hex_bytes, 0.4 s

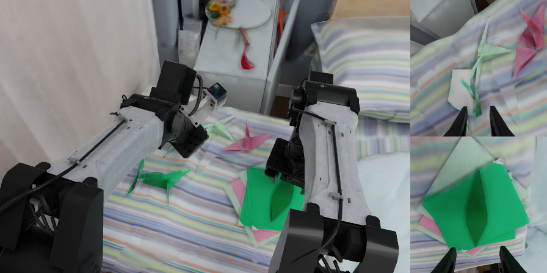R 164 620 303, 0 100 0, 91 0 -42, 53. L -29 636 430, 23 86 45, 67 19 -72, 28. Camera 701, 0 83 55, 100 0 0

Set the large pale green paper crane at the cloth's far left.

8008008008008008006EF7F5807895800800800B50
